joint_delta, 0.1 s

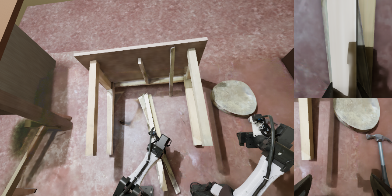R joints -41 91 112 -89 -18 -38, 272 -391 312, 48 -1 -87, 0 -100 1, 92. L joints -35 92 56 -49 -10 -42, 253 80 50, 19 9 -98, 14 -99 -6, 31. Camera 142 -3 1150, 40 11 -91, -3 -99 -14

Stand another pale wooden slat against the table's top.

L494470533488491495469
